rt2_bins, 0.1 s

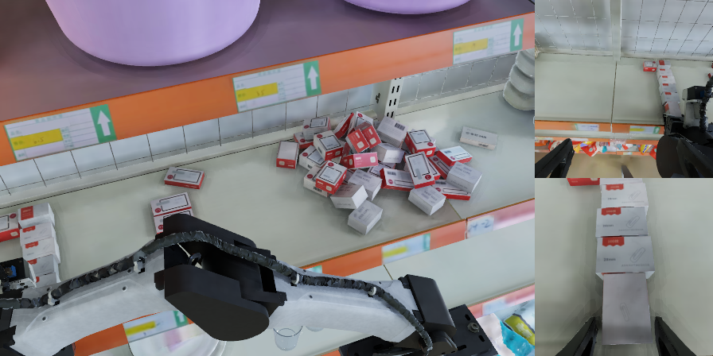R 213 193 18, 71 -2 -71, -3 -100 -1, 53. L 109 354 239, 85 0 -53, 2 -100 4, 93. Camera -244 3 737, 64 -22 -73, -33 -94 0

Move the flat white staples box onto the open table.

0 126 128 137 129 127 129 108 128 128 128 128 128 128 0
